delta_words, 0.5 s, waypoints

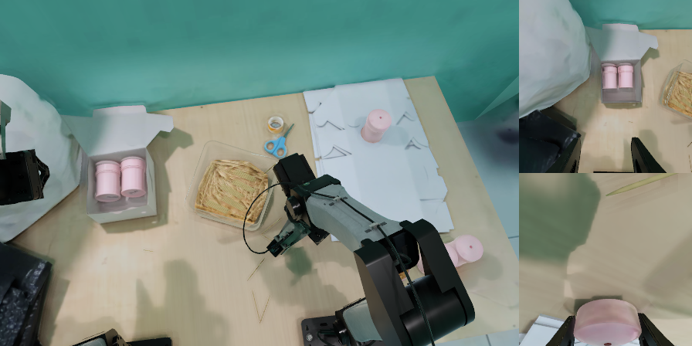R 122 833 243, 18 97 15, -65 1 76, 56. L -351 526 225, -6 87 48, 99 -1 14, 49. Camera 849, 0 92 40, 100 0 0

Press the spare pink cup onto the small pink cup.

R left 1 up 2 away 2 close 6 L right 0 tipaway 0 close 22
